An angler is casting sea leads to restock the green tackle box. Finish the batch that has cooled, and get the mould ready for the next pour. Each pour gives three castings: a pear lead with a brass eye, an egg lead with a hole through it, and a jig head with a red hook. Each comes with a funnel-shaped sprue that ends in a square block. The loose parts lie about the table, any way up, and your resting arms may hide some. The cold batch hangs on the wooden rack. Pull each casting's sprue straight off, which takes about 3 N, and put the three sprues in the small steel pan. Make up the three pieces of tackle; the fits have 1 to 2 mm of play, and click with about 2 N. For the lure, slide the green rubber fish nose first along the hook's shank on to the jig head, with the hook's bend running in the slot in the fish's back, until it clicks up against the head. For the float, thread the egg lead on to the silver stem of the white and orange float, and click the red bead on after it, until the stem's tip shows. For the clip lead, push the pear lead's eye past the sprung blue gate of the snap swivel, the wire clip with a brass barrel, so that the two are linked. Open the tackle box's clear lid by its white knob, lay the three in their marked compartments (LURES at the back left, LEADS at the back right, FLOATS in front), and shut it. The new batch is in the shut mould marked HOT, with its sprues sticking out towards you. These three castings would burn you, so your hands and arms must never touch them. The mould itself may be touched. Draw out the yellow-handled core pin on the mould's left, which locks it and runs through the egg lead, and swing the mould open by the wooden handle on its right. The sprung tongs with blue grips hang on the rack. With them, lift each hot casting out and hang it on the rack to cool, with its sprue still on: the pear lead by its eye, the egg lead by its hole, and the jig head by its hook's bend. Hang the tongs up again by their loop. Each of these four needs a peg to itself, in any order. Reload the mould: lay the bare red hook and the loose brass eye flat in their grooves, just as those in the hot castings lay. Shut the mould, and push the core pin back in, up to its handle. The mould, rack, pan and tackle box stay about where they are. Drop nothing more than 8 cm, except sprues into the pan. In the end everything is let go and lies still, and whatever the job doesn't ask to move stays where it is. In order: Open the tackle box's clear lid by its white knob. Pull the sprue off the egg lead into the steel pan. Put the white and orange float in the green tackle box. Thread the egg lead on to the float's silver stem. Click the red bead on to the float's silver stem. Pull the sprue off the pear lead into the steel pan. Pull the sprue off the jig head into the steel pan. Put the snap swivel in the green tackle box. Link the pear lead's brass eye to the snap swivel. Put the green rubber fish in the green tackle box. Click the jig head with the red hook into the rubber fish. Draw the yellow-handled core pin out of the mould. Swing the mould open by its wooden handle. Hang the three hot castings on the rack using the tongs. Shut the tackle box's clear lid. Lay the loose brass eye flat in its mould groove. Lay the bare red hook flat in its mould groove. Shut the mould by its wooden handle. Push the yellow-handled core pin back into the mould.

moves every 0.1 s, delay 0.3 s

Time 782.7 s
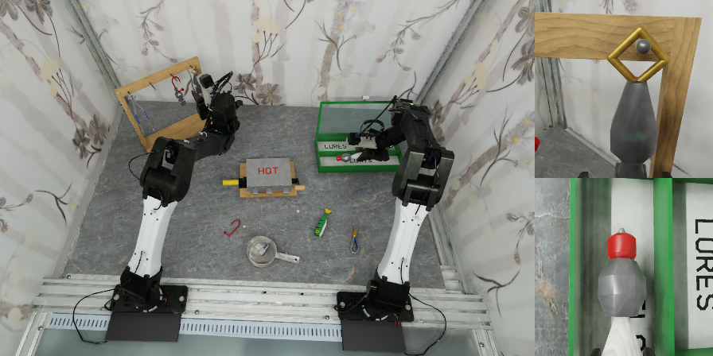C558 R582712404453588510496486599024 L447675445440497580580497560040

R500509501 L500508505497502502500
R500508501 L502508504497502502500
R500508500 L502508504497502502500
R500508500 L502508504497502502500
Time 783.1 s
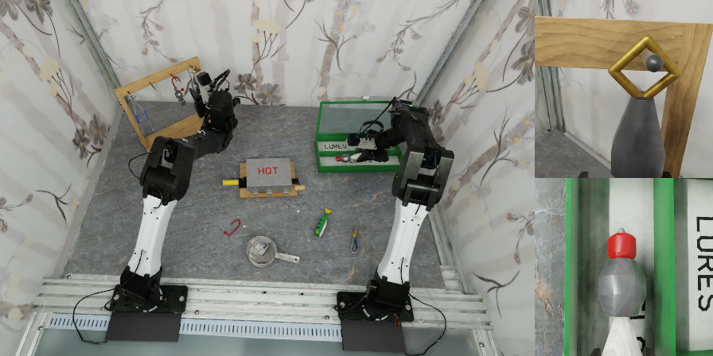C558 R582713404453588511496485599024 L445675447439496579580497560040

R500507500 L502508504497502502500
R500505500 L501507503497502502500
R500505500 L501505502
R500504499 L500502501
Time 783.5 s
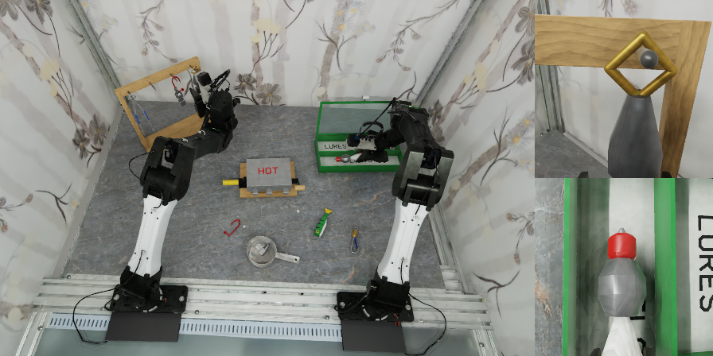C558 R582714404453588511496485599024 L445675447440496580580497560040

R500503499
R500503499
R500503499
R500503499
